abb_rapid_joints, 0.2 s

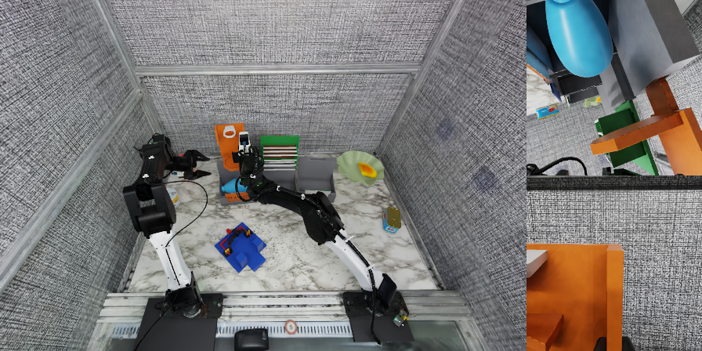R joints 48 149 127 40 40 -11, 537 138 290, 96 11 25, 11 -99 0, 7. L joints 16 120 109 -64 58 -81, 466 294 208, 36 -77 -53, 91 17 37, 60. Camera -156 56 856, 66 1 -75, -1 -100 -2
T_ROB_R: MoveAbsJ [48.3,149.0,126.9,39.6,39.7,-10.6], vmax, fine, tool0;
T_ROB_R: g_MoveTo 6.8;
T_ROB_L: MoveAbsJ [16.2,119.6,108.6,-64.3,57.5,-80.8], vmax, fine, tool0;
T_ROB_L: g_MoveTo 59.6;

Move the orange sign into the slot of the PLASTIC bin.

T_ROB_R: MoveAbsJ [48.3,151.3,125.7,41.5,40.0,-10.9], vmax, fine, tool0;
T_ROB_R: g_MoveTo 0.0;
T_ROB_L: g_MoveTo 59.7;
